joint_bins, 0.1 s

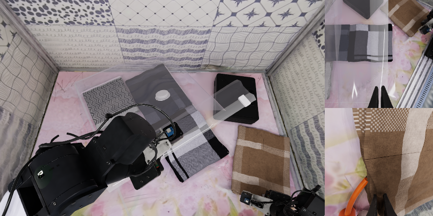R joints -40 42 18 -45 -9 -112, 137 -383 31, 35 -10 -93, 90 -26 36, 9. L joints -50 91 108 -74 4 9, 234 12 320, 28 -48 -83, -86 -50 0, 3. Camera 145 0 766, 44 0 -90, 1 -100 0

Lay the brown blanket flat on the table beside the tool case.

126 128 129 126 127 127 76 128 128 128 128 128 128 0
